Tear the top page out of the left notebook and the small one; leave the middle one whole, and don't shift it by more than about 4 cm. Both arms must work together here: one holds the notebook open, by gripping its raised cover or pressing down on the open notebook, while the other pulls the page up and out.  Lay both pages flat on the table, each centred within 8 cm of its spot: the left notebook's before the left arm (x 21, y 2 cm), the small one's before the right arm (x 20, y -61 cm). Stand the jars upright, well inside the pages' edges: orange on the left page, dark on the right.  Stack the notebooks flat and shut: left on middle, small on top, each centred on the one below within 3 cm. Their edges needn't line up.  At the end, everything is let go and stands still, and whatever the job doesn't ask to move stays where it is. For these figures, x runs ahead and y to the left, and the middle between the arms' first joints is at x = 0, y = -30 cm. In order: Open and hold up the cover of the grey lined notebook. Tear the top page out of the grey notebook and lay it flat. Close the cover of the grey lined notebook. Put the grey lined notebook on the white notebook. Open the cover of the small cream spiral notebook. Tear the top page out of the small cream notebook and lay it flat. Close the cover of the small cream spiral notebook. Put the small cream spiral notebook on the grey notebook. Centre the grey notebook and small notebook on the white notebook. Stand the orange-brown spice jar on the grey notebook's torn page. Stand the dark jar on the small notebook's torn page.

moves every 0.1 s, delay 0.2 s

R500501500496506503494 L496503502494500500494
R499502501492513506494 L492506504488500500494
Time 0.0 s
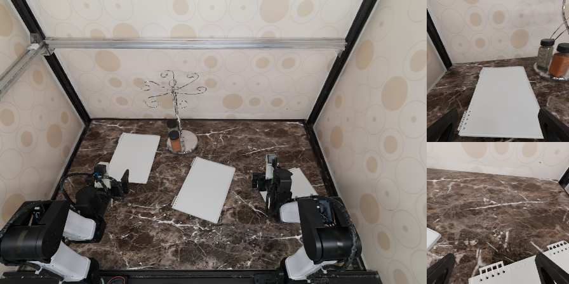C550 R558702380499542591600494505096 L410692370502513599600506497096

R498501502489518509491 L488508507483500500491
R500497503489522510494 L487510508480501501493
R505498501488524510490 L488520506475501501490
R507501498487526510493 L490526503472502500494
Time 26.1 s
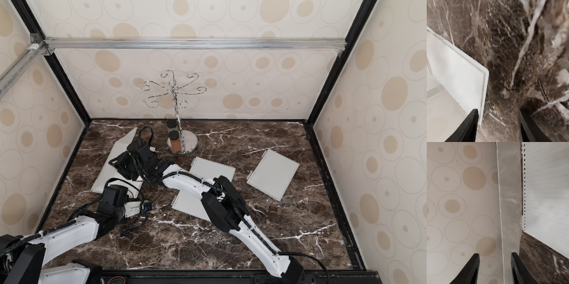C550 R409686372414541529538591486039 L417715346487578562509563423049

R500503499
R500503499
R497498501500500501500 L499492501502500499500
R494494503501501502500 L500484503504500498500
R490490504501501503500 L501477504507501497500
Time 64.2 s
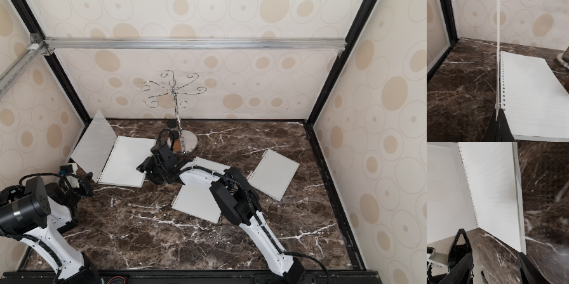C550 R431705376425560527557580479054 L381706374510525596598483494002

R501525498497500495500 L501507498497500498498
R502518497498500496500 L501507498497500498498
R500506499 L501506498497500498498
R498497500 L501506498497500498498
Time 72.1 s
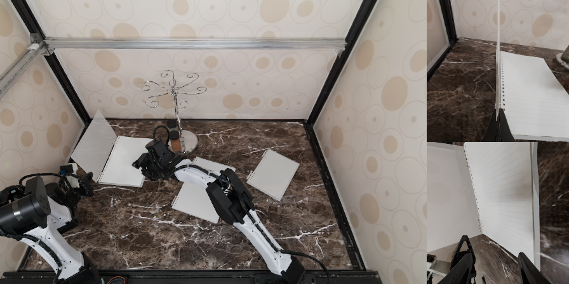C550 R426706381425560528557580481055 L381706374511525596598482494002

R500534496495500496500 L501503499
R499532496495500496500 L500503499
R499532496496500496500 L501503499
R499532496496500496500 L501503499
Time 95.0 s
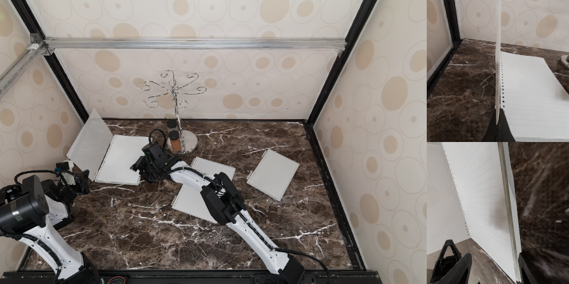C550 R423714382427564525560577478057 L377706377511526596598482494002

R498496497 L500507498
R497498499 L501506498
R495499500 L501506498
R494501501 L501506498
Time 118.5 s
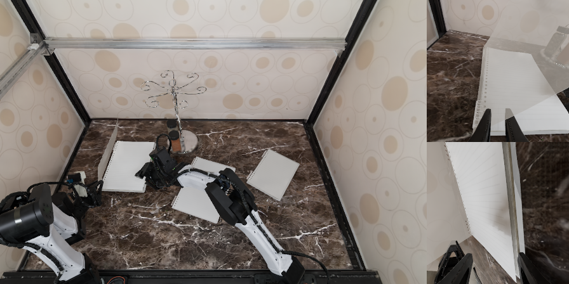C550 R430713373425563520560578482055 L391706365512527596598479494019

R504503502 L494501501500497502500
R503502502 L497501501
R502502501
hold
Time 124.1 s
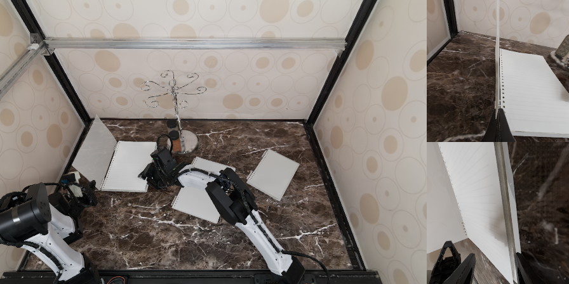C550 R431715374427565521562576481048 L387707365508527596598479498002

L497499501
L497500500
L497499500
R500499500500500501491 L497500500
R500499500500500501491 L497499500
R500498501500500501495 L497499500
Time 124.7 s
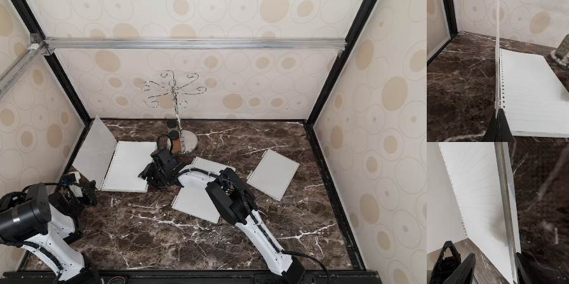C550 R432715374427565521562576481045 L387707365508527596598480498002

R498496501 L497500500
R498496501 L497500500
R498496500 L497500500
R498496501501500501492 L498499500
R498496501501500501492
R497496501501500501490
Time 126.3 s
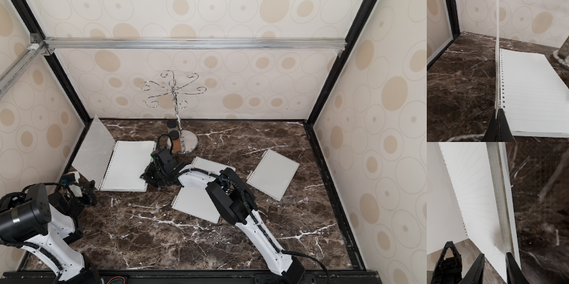C550 R431714375426564522561577481027 L386707365506527596598481500002

R500502499
R500503499
R500503499
R500503500
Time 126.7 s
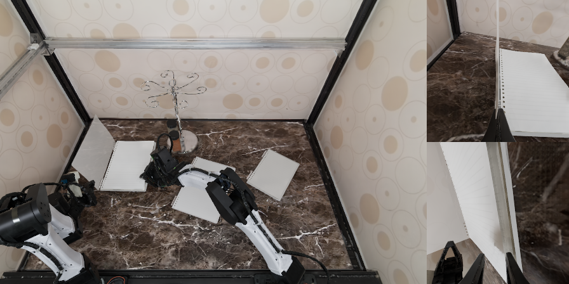C550 R431714375426564521561577481027 L386707365506527596598481500002

R500503500500500499519
R500503499500500499519
R501504499500500499510
R502507499
R503507499
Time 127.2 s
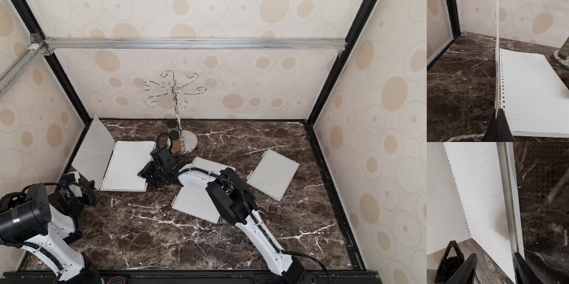C550 R431713375426563522561577481045 L386707365506527596598481500002

R503507499
R502507499
R502506499
R502506499
R502506499
R502506499
R502505499
R501504500
R501503500
R501502500
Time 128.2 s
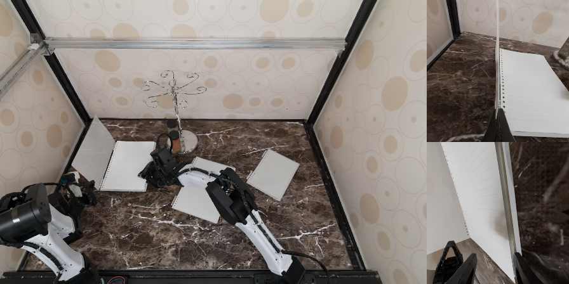C550 R431714375426564521561577481045 L386707365506527596598481500002

R501502500
hold
hold
hold
L501500500
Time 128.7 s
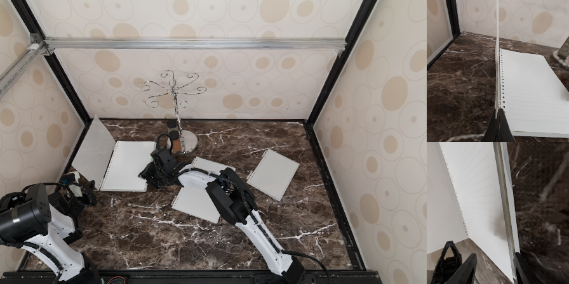C550 R431714374426564521561577481045 L386707365506527596598481499002

L502500500
L503500500
L504500500
L503500500
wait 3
L502500500
L503500500
L503500501
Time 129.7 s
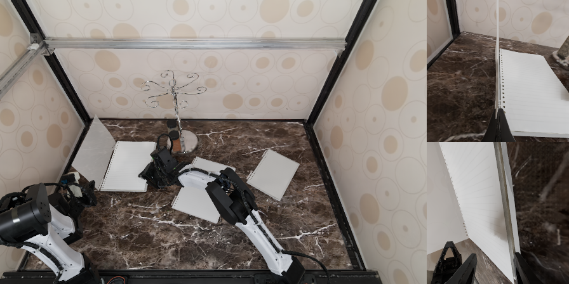C550 R431714374426564521561577481045 L386707365506527596598480499002

L502500501
hold
hold
hold
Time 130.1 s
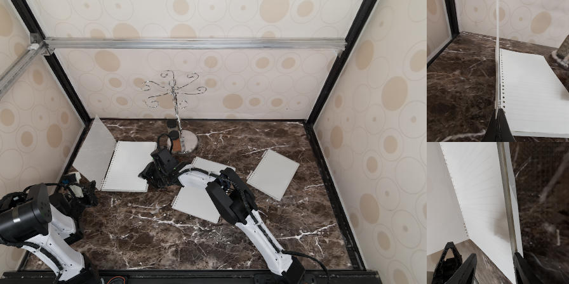C550 R431714375426564521561577481045 L387707365506527596598481499002

hold
hold
hold
R500500500499500500491
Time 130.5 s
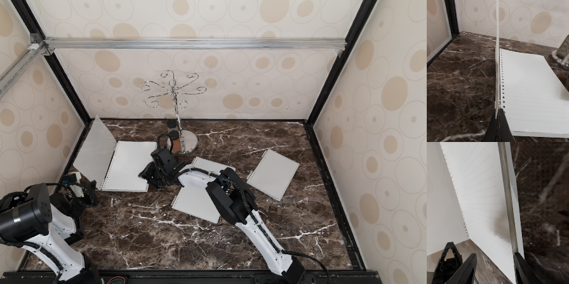C550 R431714375426564521561577481045 L387707365506527596598481499002

R500499500499500500491
R499499500500500500488
R499498500500500500493
R499498500
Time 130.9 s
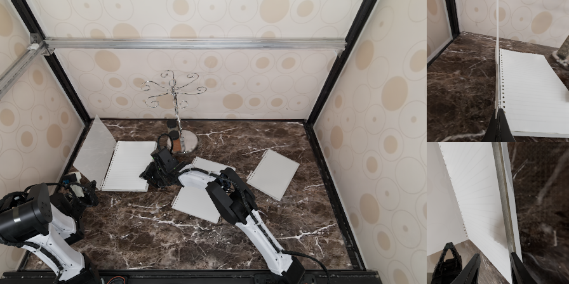C550 R432715375427565521562576481034 L387707365505527596598481500002

R498497500
R498497500
R498497500
R498497500
R498497500
R498497500
R498497500
R498497501
R498498500
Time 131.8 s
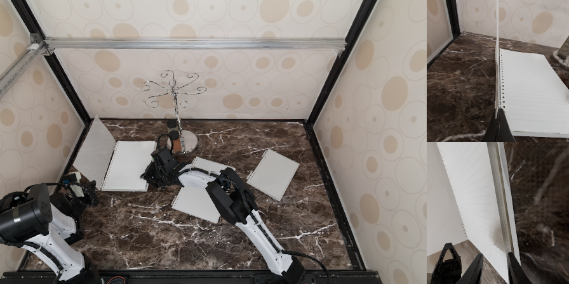C550 R432715375427565521562576480031 L387707365505527596598481500002

R498498500
R498498500
R499498500
R499498500
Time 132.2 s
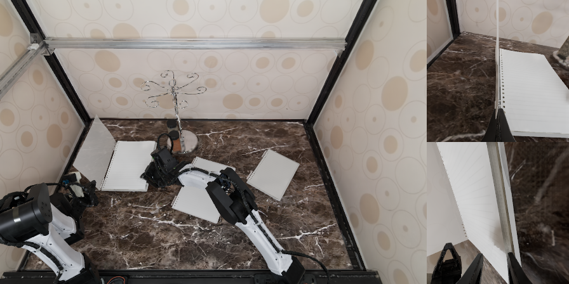C550 R432715375427565521562576480031 L387707365505527596598481500002

R499498500
R499498500
R499498500
R497498501502500505500
R495498502503500509500
R494498502503500510500
R494496502502500510500
R493495501502499510505
R493495501502499510505
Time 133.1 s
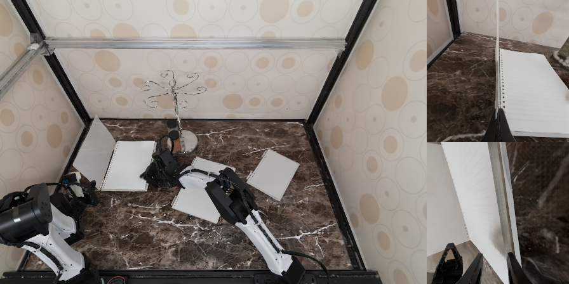C550 R431715376424561524558580482031 L387707365505527596598481501002

R493495501502499509505
R493496500501499508500
R493497500500498507500
R494498499500498506500
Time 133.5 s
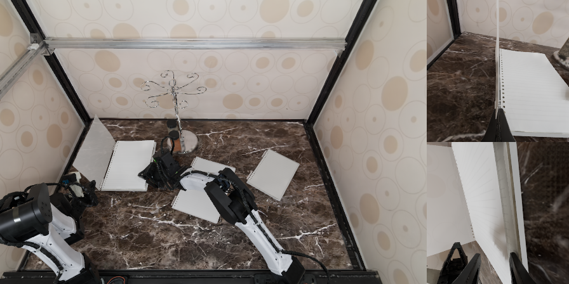C550 R429714376420555526552584484037 L387707365504527596598481501002

R493499499500499506500
R492499500500499506500
R494498499500499505500
R495498498500499503500
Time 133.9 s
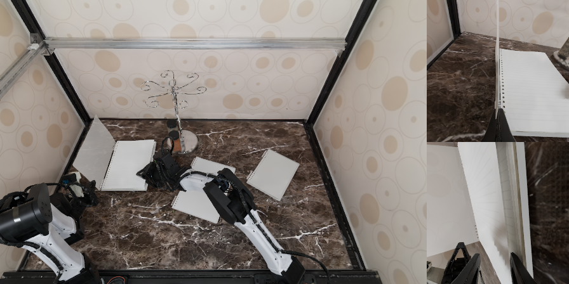C550 R428714377418551526549586484037 L387707365505527596598481501002

R496496498500498503500
R496496498500498503500
R496496498500498503500
R496496498500498503500
R497496498
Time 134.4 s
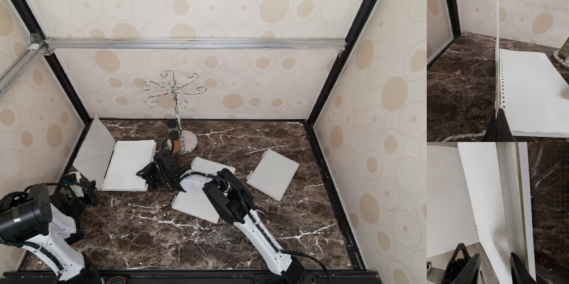C550 R427714377418550526548586485037 L387707365505527596598481501002

R497497498
R498497498
hold
hold
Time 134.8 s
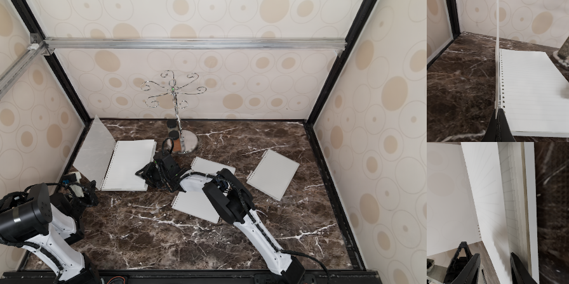C550 R426713377416548525546588485037 L387707365505527596598481500002

hold
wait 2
R498496502500500500500
R495490504501499502500
R493485504501499503500
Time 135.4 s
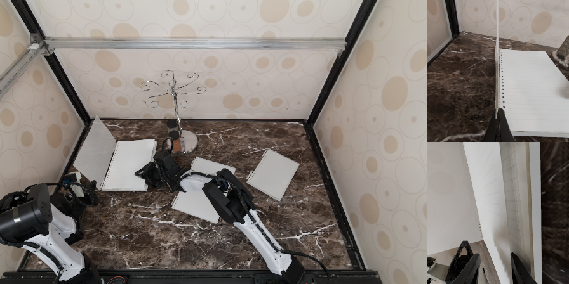C550 R426713377416548524545588485037 L387707365506527596598481500002

R494483503501499504500
R495484501500499504487
R496484501500500504487
R496488501501500504468
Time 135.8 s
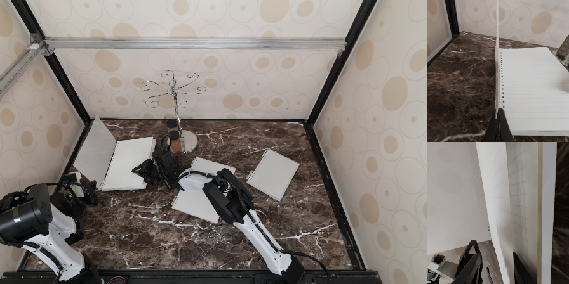C550 R424708377413544524542590487032 L387707365506527596598481500002

R497494501501500503475
R498499502501500502491
R500508502497502500500
R500510502496503500500
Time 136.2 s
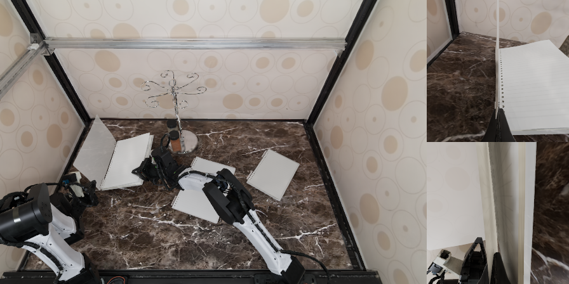C550 R422705377411540523539592492002 L387706365506527596598481500002

R500510502496503500500
R501509502496503499499
R501509502495503499499
R501509502495503499499
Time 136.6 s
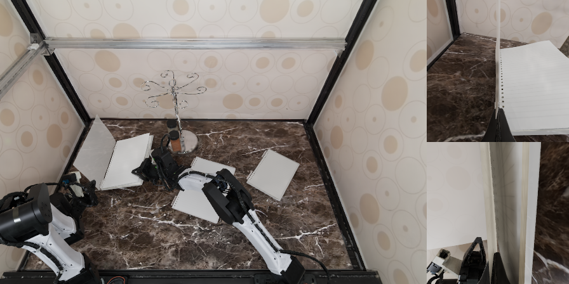C550 R422706377411539523538592493002 L387706365505527596598482500002

R501509502495503499499
R502509502495503499499
R502509502495503499499 L501502499
R502508501495503499499 L502502499
R502508501495503499499 L502502499
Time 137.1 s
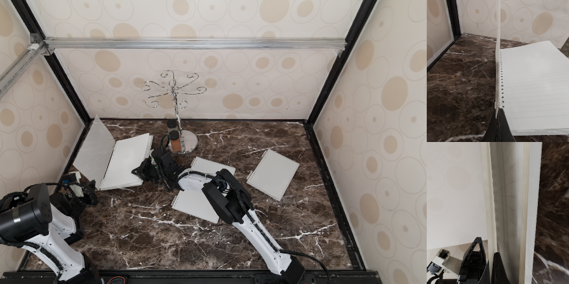C550 R422706377411539523538592493001 L386706365504527596598482500002

R502508501495503499499 L502502499
R502508501495503499499 L502502499
R502508501495503499499 L502502499
R503507501496503498499 L502502499
R503507500496503498499 L502502499
R503507501496503498499 L502502499
R503507501496503498499 L502502499
R503507501496502498499 L502502499
R503507501496502498499 L502502499
R502507501496502498499 L502502499
R505505492496507498499 L502501496499505499498
R507503483496511499499 L502501493499509499498
R509503475496516498499 L503501491499514500498
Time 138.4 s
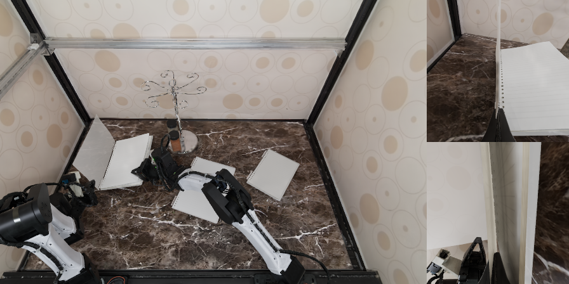C550 R421706377410538523538592493001 L386706365504526596598482501002

R511500471496519497499 L507501490499518500498
R511498472496519497499 L509501491499519501498
R511499475496518497499 L509501492499518501498
R510499479496515497499 L510502493499516501498
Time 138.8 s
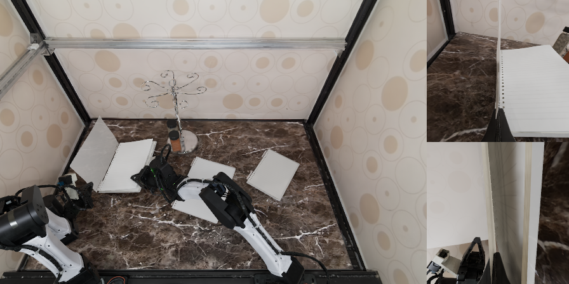C550 R422707369414537535535593487002 L385706362516526595597480489002

R509500483497513497499 L510503494499515501498
R509501485497512497499 L510504495499514500498
R509501486497511497499 L510504496498513499498
R510501490497508496499 L510504496498510498498
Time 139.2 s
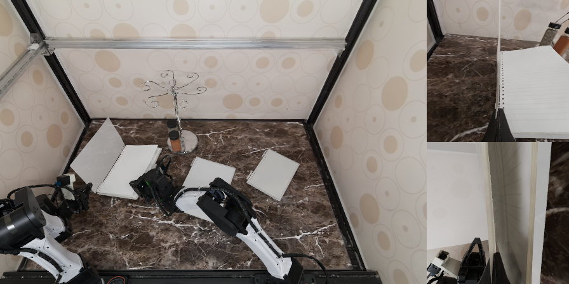C550 R422706364419537545533593482002 L385705362526525593596483478002

R510501491497507496499 L510505496498510498498
R510501489497507496499 L510505495497510497498
R510501489498507496499 L510505495497510497498
R510501490498507495499 L510506494497509497498
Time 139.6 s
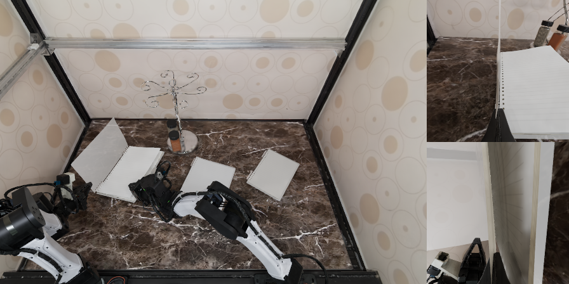C550 R422706362422537551531593480002 L385704362531525592595485471002

R510502491498506495499 L510506494497508497498
R510502492498504495499 L510507494496507496498
R510502494498503495499 L510507494496506495498
R510502495498501495499 L509507494496504495498
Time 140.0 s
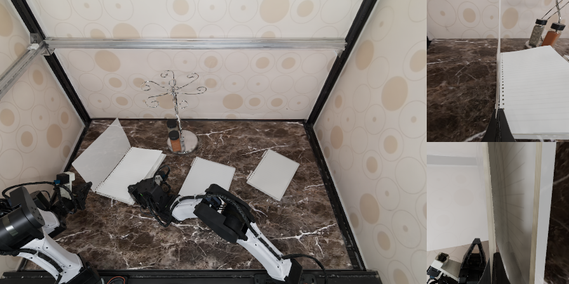C550 R422706360425537555529593478001 L385704362536525590593487466002

R510502495498501495499 L509507494496504495498
R510502496498501495499 L509507494496503495498
R510502496498500495499 L509507494496503495498
R509502497498500495499 L507507495496502496498
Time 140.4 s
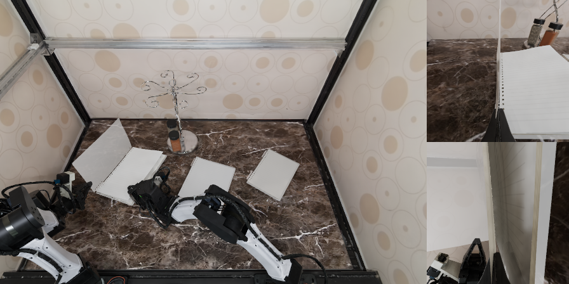C550 R422706360426537556529593477001 L386704362538525589593487465002

R506503498498500496499 L505506496496501497498
R504504500 L504506497497500498498
R503505500 L502505498
R502505501 L502505498
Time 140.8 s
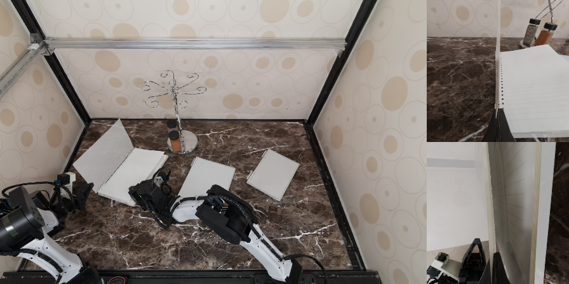C550 R424705359427540556532592476001 L387704361540525588591483463002

R502505501 L502505498
R502505500 L502505498
R501505500 L502505498
R501504500 L501505498
R501504500 L501504499
R501504499 L501504499
R500503499 L501504499
R500503500 L500504499
R501503500 L500503500
R500503500 L500503500
R500503499 L500503499
R500503499 L500504499
R500503500 L500503499
R501503500 L500503500
R500503500 L500503500
R510502495 L500503500
R520501491 L501503499
R529499487 L500503500
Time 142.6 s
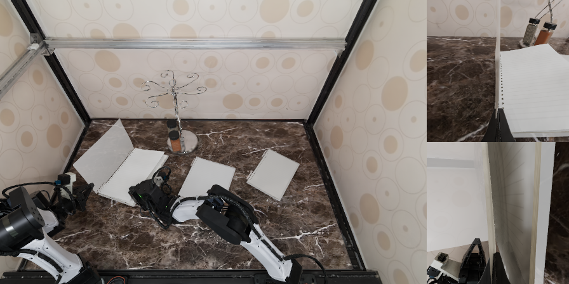C550 R424705358427540556532592477002 L387705361540525588591483463002

R530496487 L495499504
R530493487 L487495507504497507498
R530493488 L481495509505495510498
R531492488 L477493511507494513498
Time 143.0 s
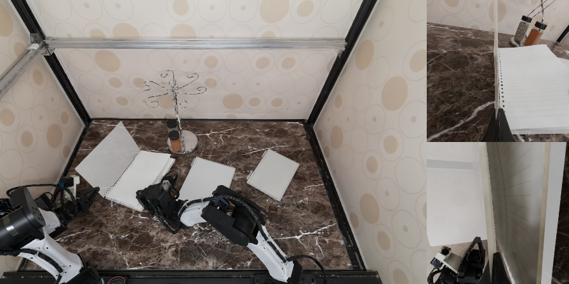C550 R434706354428541556534591477002 L394707358550525583585468459002

R532491488 L473493513508492516498
R532490490 L468492516510490520498
R530490493 L462490520512489524498
R525494496 L460490520511488524498
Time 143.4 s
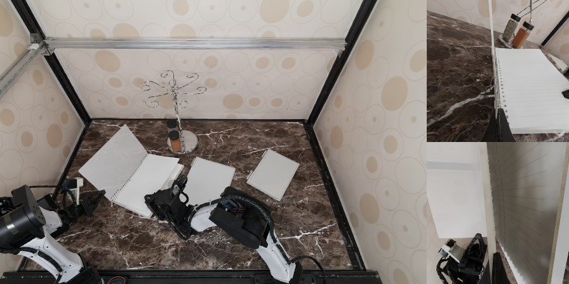C550 R443705349427540555532592476001 L399708355557523579579458456002

R515500498 L464492518509488521498
R513502499503499497500 L469493516507489517498
R514503499503499496500 L475494513505490513498
R515502498503499496500 L480495511503492510498
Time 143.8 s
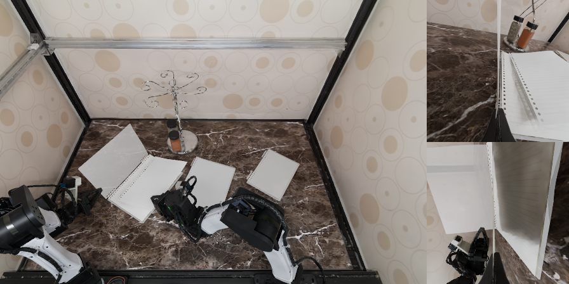C550 R448702347426539555529592474001 L394707358551524583585471456002

R514502498503499495500 L485496509502494507498
R513503497504499495500 L490497506501495504498
R513503497504499495500 L495498503500497502498
R512503497504499495500
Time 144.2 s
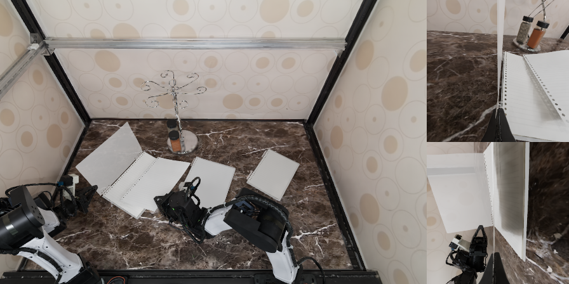C550 R451702347426539555528592473001 L390706360544526586590480460003

R509503499504499495500
R507503500504499495500
R506503501504499495500
R505503501504498494500 L502500499
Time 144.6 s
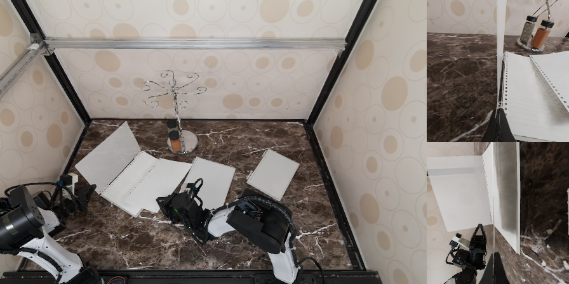C550 R453702346426538555527592472001 L389706361542526587590481462003

R505503501504498494500 L503500499
R505503501504498494500 L503500499
R505503501504499495500 L504500498
R504502501503499496500 L504501498
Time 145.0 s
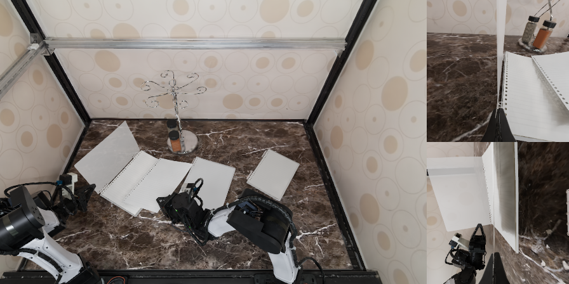C550 R453702346426539555529592473001 L388706361541526587591481463003

R502501501502500498500 L504501498
L504501498
L504501498
L504501498
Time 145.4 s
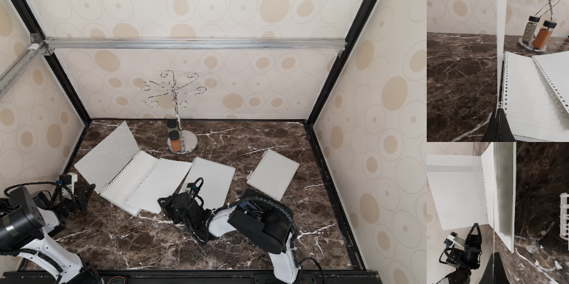C550 R454703345426540554532592476001 L388706361541526587591481463003

L504501498
L504501498
L503501499
L503501499
L503501499
L503501499
R500488501 L503501499
R501478500501500500500 L503501499
R504474493501498501500 L503501499500499498498
R505473488501496502500 L502501499500496498498
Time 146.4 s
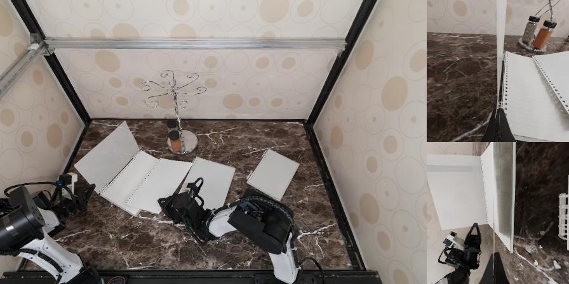C550 R455702345427542554534591475001 L388706361541527587591481463003

R506476481502493503500 L502500501500492499498
R505477475503490505500 L500500504500488500498
R504479470504487506500 L497499508500484501498
R503480468504486507500 L492498511500481502498
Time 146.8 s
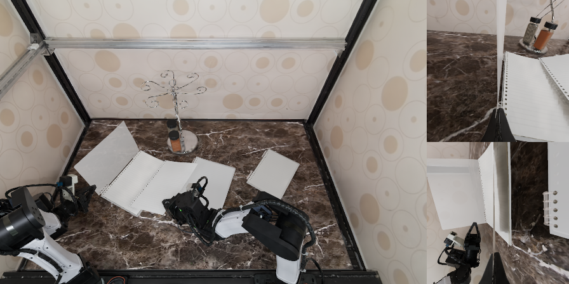C550 R461700342428546553537589473001 L390706360538526589592479467003

R501481466504485508500 L488498514500478502498
R499481463504483509500 L484498516500476502498
R498481461504482509500 L481498517501476502498
R497478461504482509500 L482498516501477502498
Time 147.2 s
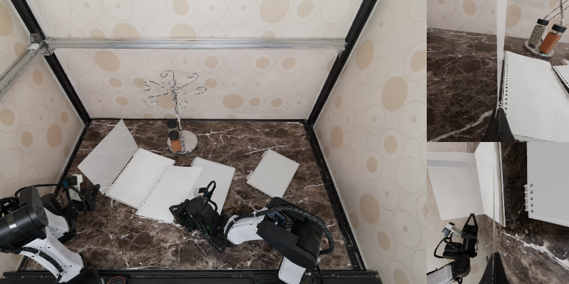C550 R468701334425546548539589475001 L392706362526527593595479479003

R496478462504482509500 L487499512501482501498
R494478464504483509500 L491499509501486500498
R492479469504485510500 L494500507501490500498
R489479476504487509500 L497500505501494499498
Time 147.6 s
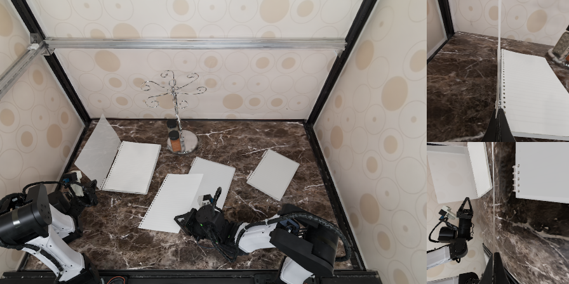C550 R472701326421546540541589479001 L387706366506528596598481499002

R489478479504488509500 L500500504501497500498
R489478480503488509500 L501500503501498500498
R490478479503488509500 L503500503
R489478479504489509500 L503500503
